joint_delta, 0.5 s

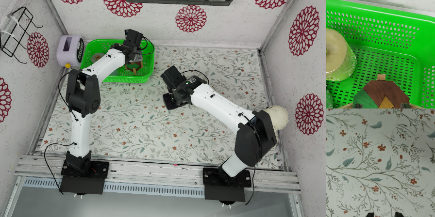R joints 43 92 76 -52 2 17, 275 -56 157, 31 21 -93, 44 -90 -6, 21. L joints -21 128 109 -34 -22 -26, 554 158 140, 67 15 -73, 22 -98 0, 39. Camera -164 -44 912, 48 3 -88, 6 -100 0

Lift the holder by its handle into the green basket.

R500500500500500500501 L504500460578449493489
